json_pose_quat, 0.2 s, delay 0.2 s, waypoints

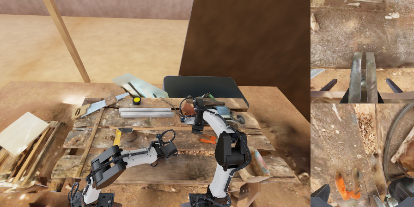R 413 -300 93, 16 -12 -98, 96 -23 18, 94. L 263 -32 25, 47 2 -88, 0 -100 -2, 23. Camera -42 4 869, 65 -2 -76, 0 -100 3
{"right": {"position": [0.413, -0.300, 0.093], "rotation": [0.097, 0.784, 0.612, 0.024], "gripper": 0.094}, "left": {"position": [0.263, -0.032, 0.025], "rotation": [0.009, -0.970, 0.003, -0.241], "gripper": 0.023}}

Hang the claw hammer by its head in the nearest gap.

{"right": {"position": [0.388, -0.337, 0.072], "rotation": [0.123, 0.771, 0.619, -0.084]}, "left": {"position": [0.270, -0.031, 0.014], "rotation": [0.007, -0.967, -0.003, -0.256], "gripper": 0.000}}
